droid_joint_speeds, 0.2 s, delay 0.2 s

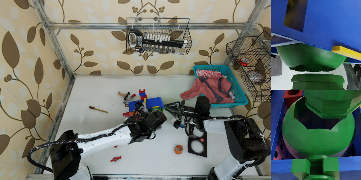R joints 8 97 38 45 -62 -95, 353 -102 161, 32 94 -10, 16 5 99, 16. L joints -61 90 67 -22 -26 -84, 276 -38 185, 69 -35 -63, 26 -69 67, 44. Camera -120 54 893, 63 2 -78, 1 -100 -2

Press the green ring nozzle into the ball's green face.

[0.00, 0.00, 0.00, 0.00, 0.00, 0.00, 0.86, 0.00, 0.01, 0.00, 0.00, 0.00, 0.00, 1.00]
